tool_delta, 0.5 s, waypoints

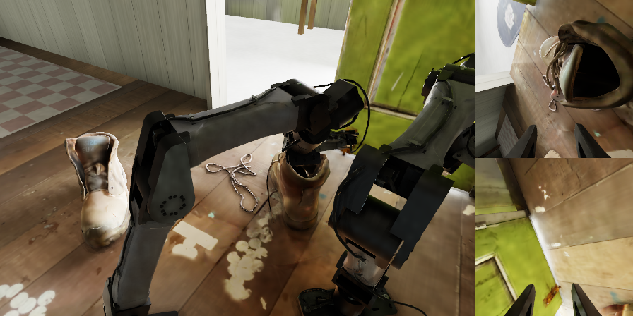R 445 370 465, 53 81 26, -70 58 -41, 39. L 139 395 554, 4 72 69, 8 69 -72, 40. Camera 639, 0 61 79, 100 0 0

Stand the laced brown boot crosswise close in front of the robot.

R501502503499501500499 L522513502494497518501
